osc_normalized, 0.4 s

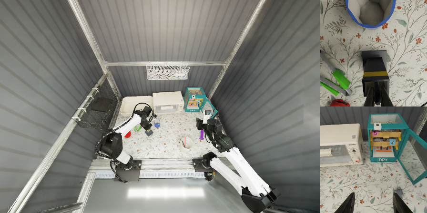R 261 -263 264, 91 -1 -42, -1 -100 0, 54. L 275 162 112, 11 -12 -99, -74 -68 0, 7. Camera -115 49 882, 63 0 -77, -1 -100 -1

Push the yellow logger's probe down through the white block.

[0.000, 0.000, 0.000, 0.000, 0.000, 0.000, -0.18, 0.008, -0.001, 0.202, 0.001, -0.005, 0.002, 1.00]
